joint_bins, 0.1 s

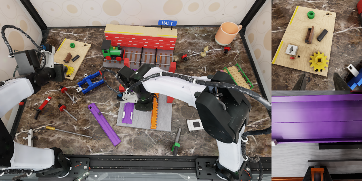R joints 51 121 88 -60 5 -32, 251 -20 25, 0 -10 -99, 99 -13 1, 16. L joints 14 90 47 -4 12 12, 401 368 90, 69 -4 -72, -5 -100 1, 46. Camera -3 5 702, 43 3 -90, 1 -100 -3

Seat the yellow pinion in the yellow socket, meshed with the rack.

128 128 129 127 128 128 0 127 133 127 137 125 128 125
